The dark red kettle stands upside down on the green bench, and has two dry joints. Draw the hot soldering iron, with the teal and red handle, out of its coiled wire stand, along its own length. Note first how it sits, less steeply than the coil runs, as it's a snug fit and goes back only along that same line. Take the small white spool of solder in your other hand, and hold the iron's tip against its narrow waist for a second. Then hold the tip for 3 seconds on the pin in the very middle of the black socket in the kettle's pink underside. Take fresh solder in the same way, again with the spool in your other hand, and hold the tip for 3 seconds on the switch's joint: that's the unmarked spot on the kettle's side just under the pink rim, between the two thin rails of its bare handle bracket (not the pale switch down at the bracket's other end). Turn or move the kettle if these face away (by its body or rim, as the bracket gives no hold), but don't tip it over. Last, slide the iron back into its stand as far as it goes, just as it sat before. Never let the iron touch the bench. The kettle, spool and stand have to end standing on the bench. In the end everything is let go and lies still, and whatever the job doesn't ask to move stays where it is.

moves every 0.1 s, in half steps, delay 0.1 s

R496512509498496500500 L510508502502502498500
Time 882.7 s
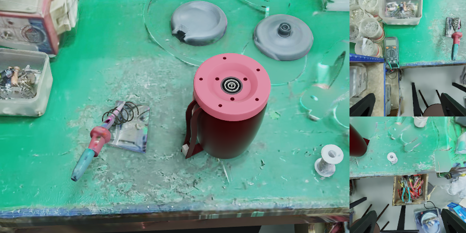C557 R591641319501589545600499498092 L412641322500588548600502498092

R490524518494492499500 L518514504506504499500
R482546535490484498500 L537528510513508497500
R475562550487478495500 L550528513521508496500
R476566556487476493500 L554522515529508496500
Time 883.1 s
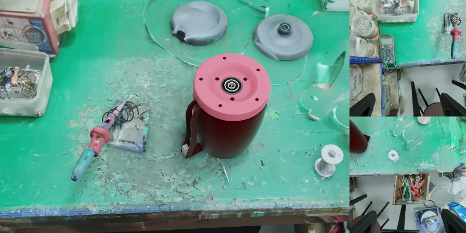C557 R588647322498592539600500503092 L416648322503588547600501493092

R476566558489474494500 L554516524534506495500
R477562561489474492500 L553518530536506495500
R475564560489472492500 L554520534536506493500
R482548547493478494500 L539506531530502494500
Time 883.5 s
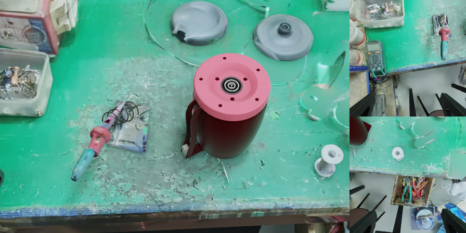C557 R584658331496595531599499516092 L426656323509583555599499485092

R481550543491478494500 L539504531532502494500
R480552545491476494500 L544506534534504493500
R472564553487472493500 L557520528536506493500
R472570557487470493500 L559518531537506491500
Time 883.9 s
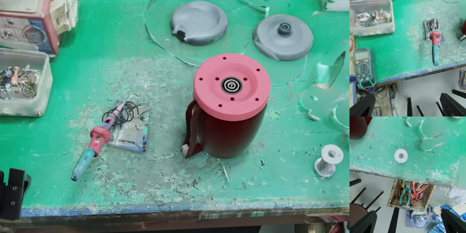C557 R581666336495597525597499524092 L433661325513578561598499481092

R471566559487470493500 L558512535539506490500
R472556564491470494500 L555506538541504490500
R481532551497476495500 L540492535535502491500
R482528545497478495500 L538486534535500491500
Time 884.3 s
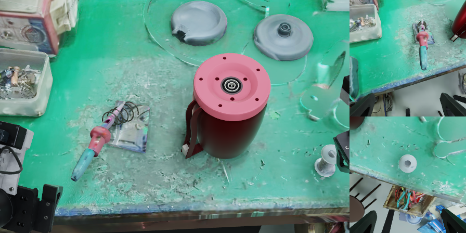C557 R577679344494599514593500537092 L442670327519572567596499473092

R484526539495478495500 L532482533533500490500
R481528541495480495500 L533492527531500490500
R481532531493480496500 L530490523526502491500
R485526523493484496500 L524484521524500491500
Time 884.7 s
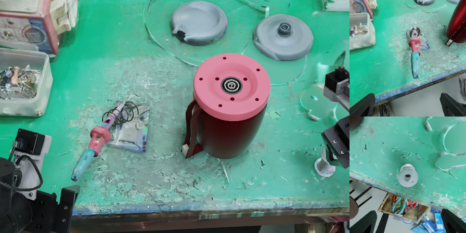C557 R575685350495599510589500545092 L448673329522565573596500471092

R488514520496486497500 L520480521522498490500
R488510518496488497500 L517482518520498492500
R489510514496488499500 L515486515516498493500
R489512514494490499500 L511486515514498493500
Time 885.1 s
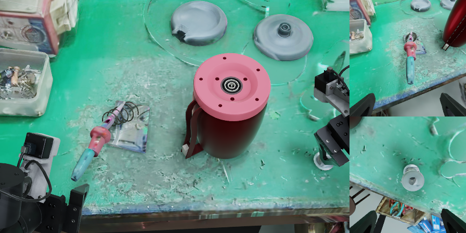C557 R574688353495600508587500549092 L451674331525559577595500469092

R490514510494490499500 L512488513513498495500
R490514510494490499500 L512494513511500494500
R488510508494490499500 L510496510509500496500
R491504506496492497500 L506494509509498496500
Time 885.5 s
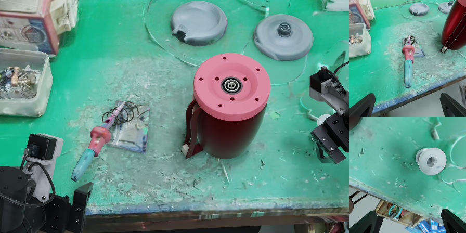C557 R573690355495600507586500551092 L452674331526557578595500469092

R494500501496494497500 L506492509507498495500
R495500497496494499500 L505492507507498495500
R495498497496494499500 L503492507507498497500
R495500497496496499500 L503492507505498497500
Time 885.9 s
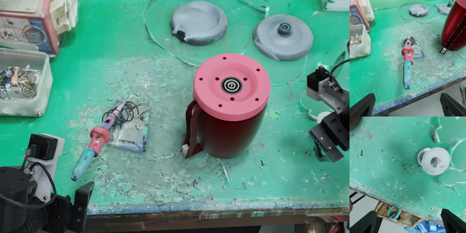C557 R573690356496600507585500552092 L453674332526556579595500468092

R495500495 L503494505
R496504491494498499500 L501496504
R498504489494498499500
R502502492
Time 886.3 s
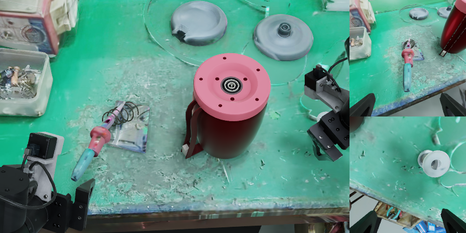C557 R572691356496600507584500554092 L453673333526554580595500469092

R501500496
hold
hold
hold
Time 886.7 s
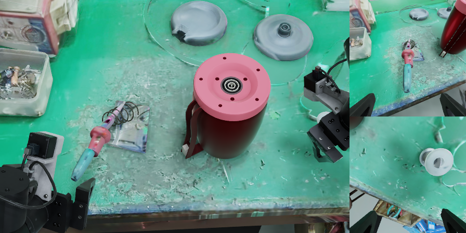C557 R572690355496600506584500554092 L453673333526554580595500469092

hold
R502500511502500502483 L501506504500500500466
R501502523505500503483 L504512511500500500466
R503502552511502508491 L507526526500500500482
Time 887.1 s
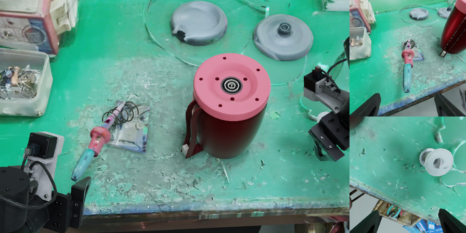C557 R572691356496600506584500554076 L453674333526554580595500469060

R507504575516504512500 L510536539
R503502566516502512500 L509524535
R504508566518504514500 L512520539507500497500
R506508571519504516500 L513514546509500496500
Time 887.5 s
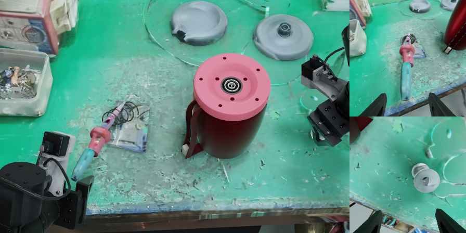C557 R572692364494599509584500554076 L455681337525557578595500469059

R504504568519504514500 L510512541507500497500
R505514556518502512500 L508516539507500497500
R502518541516502512500 L506508538509500496500
R500518537514502511500 L508510539507500495500
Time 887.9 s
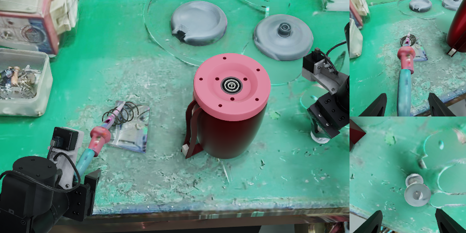C557 R572694370491599514584500553076 L457686343525556579595500470059

R504520529512502509500 L506506530507500497500
R504530521507502508500 L505496524507502497500
R505534515505502507500 L504490521507502497500
R505534515505502507500 L502492519505502497500
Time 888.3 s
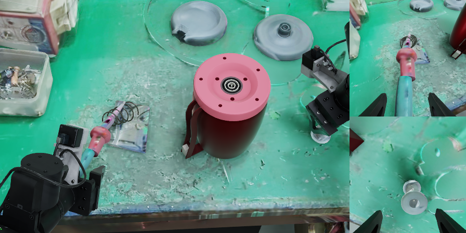C557 R572695372490598517585499553076 L458689345525556579595500470059

R504534511505502507500 L502494519
R505530513507502508500 L503492517
R503528513507502508500 L503488515
R505526513507502508500 L503486515
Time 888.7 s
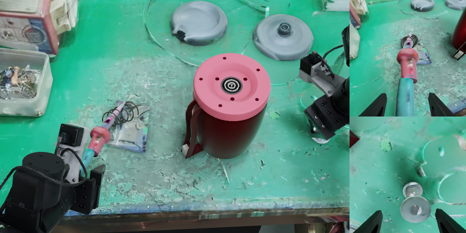C557 R572700372490598516585500553076 L457691346524556579596500470059

R505520513507502508500 L503484513
R505514513507502508500 L503486513
R505512513507502508500 L504486511
R504512511505502507500 L504486511
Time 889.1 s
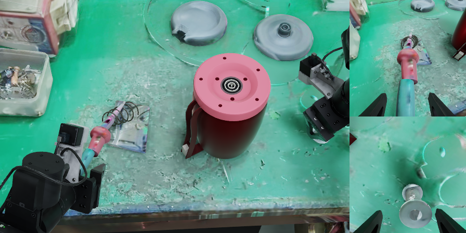C557 R572701373490598517585500553076 L457691347524555580596500471059

R504512509505502507500 L504486511
R504512509505502507500 L506486509
R505510507505502505500 L506486509
R502504509 L505488505
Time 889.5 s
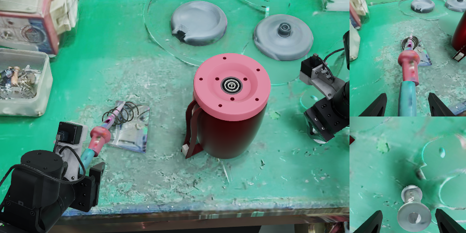C557 R573702373488598518585501553076 L458690347525555580595499470059

R499498506 L502494502
R497494505
R498496502
R498496498
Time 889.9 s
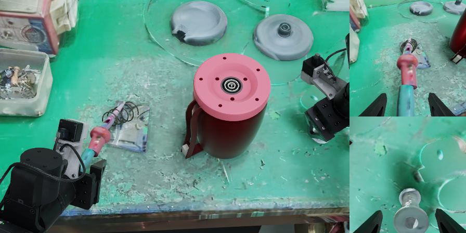C557 R573703374487597520585501552076 L458689348526554580595499469059

R498496498
R498496498
R498496498
R498496498
R498496498
R500494498
R500494500
R500494500
R500494500
R500494500
R500496498
R500494500
R502496498
R502496498500500500460 L500500500500498500460
R502494500500500500460 L500500500500498500460
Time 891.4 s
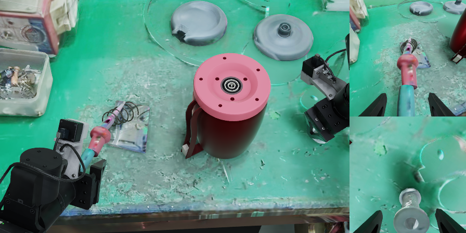C557 R573703374487597519585501552057 L458689348526554580595499469040

R500496500500500500460 L500500500500498500460
R500496502500500500460 L500500500500500500479
R500494502500500500460 L500500500500500500480
R500494502500500500460 L500500500500500500480
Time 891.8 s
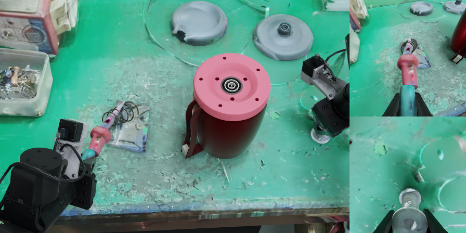C557 R573703374487597519585501552041 L458689348526554580595499469021

R500494502
R502486502 L500498492498500502490
R501480504 L499496484495500503490
R500464502 L492488470493500503490
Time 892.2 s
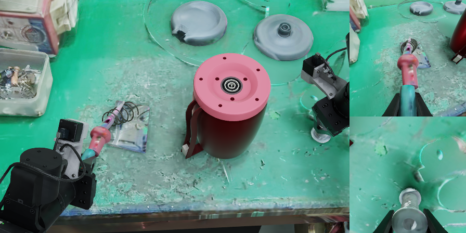C557 R573701374487597520585501552041 L458689348526554580595499469021

R498452500 L484482458489500504490
R496448491504500503490 L477476446489500506490
R492450482505500505490 L476472440489500506490
R481458465516500513490 L475470433489500504490
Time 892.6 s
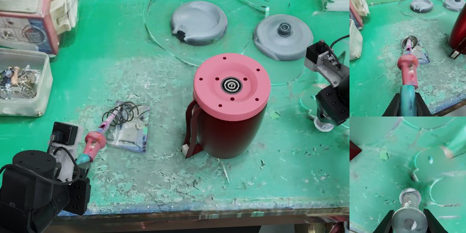C557 R573694376487597522585499552041 L455685342525558578595500470021

R469454455526500520490 L474468429489500504490
R460452459541500527490 L471468422489500504490
R456444485555500532490 L468470418491500504490
R455446499560502533490 L477466415491502504490
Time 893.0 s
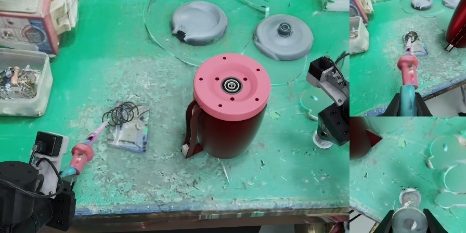C557 R568690362479593529584503554041 L451678332524560576595500470021

R456448503562502535490 L487464416491502502490
R460450508559504533490 L518464432491508504490
R463448511557504532490 L542464445489510506490
R470446518553504530490 L549468461489510506490
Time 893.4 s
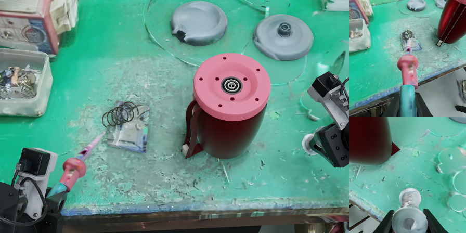C557 R564687357469583545584503554041 L453671323528560575594500465021

R469448512549502529490 L551472470489506506490
R470446508549502529490 L552476476489506506490
R469446502549500529490 L556476477488506508490
R467442499549500529490 L557472479489506506490
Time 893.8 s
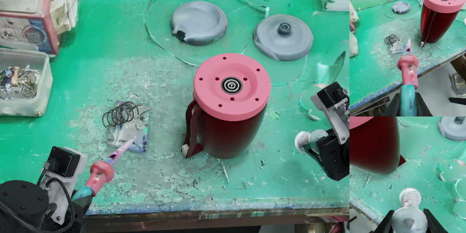C557 R560684353460569560585503553041 L466663318535562570589500455021

R465440499551500529490 L559468482491506506490
R465438499552500527490 L559470482491506506490
R468436497550500527490 L559472482490506508490
R464434497550498527490 L559472482490506508490
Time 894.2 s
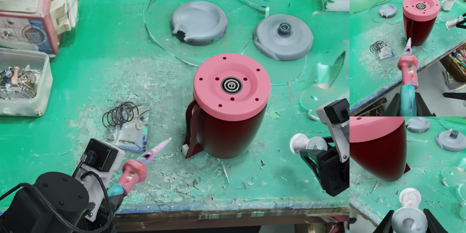C557 R557682350456555570586503552041 L479655316540564565585500448021

R463432492550498527490 L561472482490508508490
R470438498543498521490 L538486485492504507490
R472436496543498521490 L537486487492504509490
R473434494543498521490 L543484489492506509490
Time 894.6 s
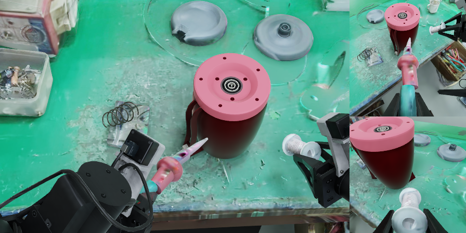C557 R554679347452542577586503552041 L489649314544566561582499442021

R471438484544496524490 L563474491492508509490
R473440484541496521490 L567474500492510509490
R478438489539498518490 L566478508492510511490
R481436492536498516490 L565484514490512510490
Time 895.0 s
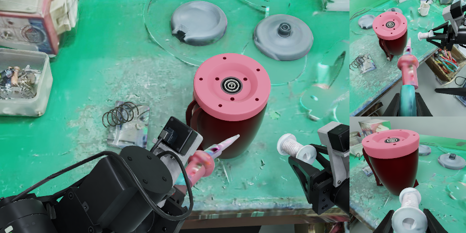C557 R551678345450532580585504552041 L500643315547566559578500438021

R485442495530498512490 L542498503490510510490
R490450498527500510490 L542508505490514510490
R492458498521500508490 L541514509491516512490
R495466497519500508490 L550512517492516511490
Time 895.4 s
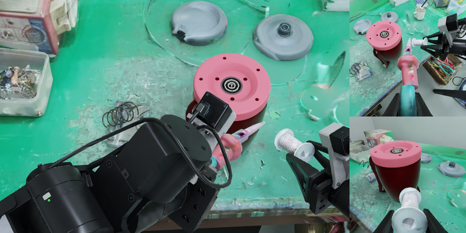C557 R549674345448524582585503553041 L510638319548568555576499435021

R495470497517500506490 L542516513492514511490
R495472497515500505490 L527528508492512511490
R496472497515500505490 L517532506494508509490
R498470502513500505490 L513534507494506509490
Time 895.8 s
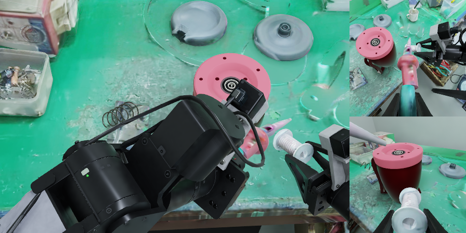C557 R549674344448522582585503553041 L517638321550569552573499431021

R500472502512500502490 L512532509494506507490
R502480502510500502490 L514530509495506505490
R500488502 L512524509497504504490
R500496502 L512522509
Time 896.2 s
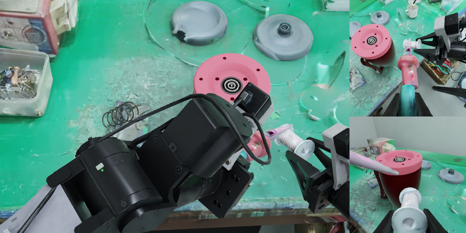C557 R549670344447516584585502553041 L518642322549571550572500430021

L514522509
R500508500 L514524509
R500508500 L514524509
R500508500 L512522509
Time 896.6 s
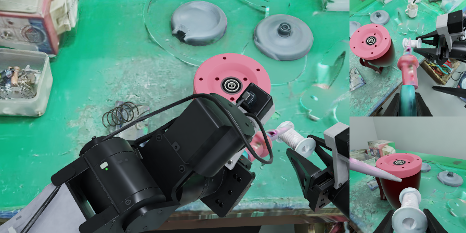C557 R549670344447515584585501553041 L518642323549571550572500430021

R500508500 L511524506
R500508500 L509524506
R500508500 L509524506
R500508500 L509524506
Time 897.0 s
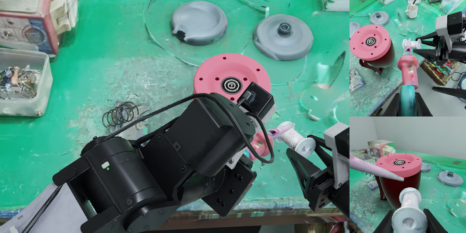C557 R549670344447515584585501553041 L519642323550571550571500430021

R500508500 L507522506
R500508500 L504520503
R500508500 L500512500
R500508500 L498506500
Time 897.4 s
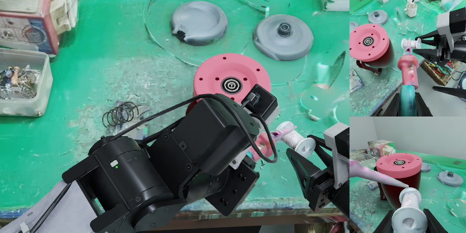C557 R549670344447515584585501553041 L520645324549572549571500429021

R500506500 L498500498
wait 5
L498496500
L498496500
L498496500
L498496500
L498496500
L498496500
L498496500
hold
hold
L502506500498500502490
L504512503
L503516505497500504490
L503516505
L505522505497500505490
L507528506494500507490
L509530506494500507490
L509532506494500507490
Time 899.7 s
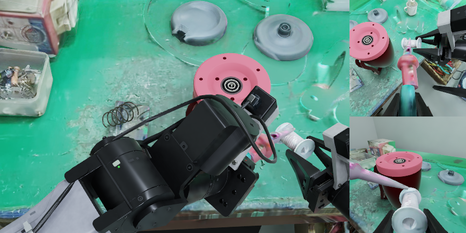C557 R549670344447516583585502553041 L520647324548573549571500429021

L507528504494500507490
L505522503497500505490
L505520503
L505518503
